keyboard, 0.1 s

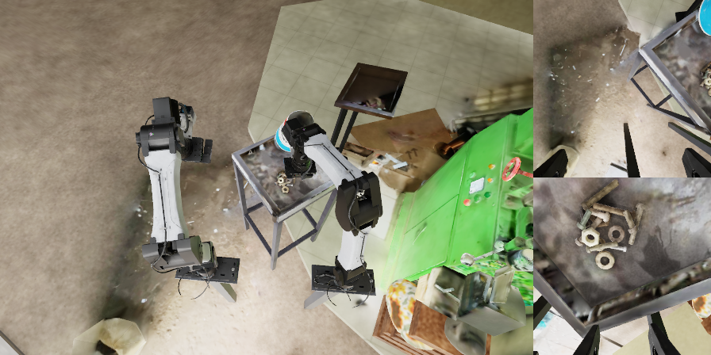R 112 866 495, -4 100 2, 100 4 8, 40. L -213 687 478, 5 88 46, 100 -1 -9, 95. Camera 988, 1 87 50, 100 -1 0

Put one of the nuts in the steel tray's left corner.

R> a5 f9 k1 x1
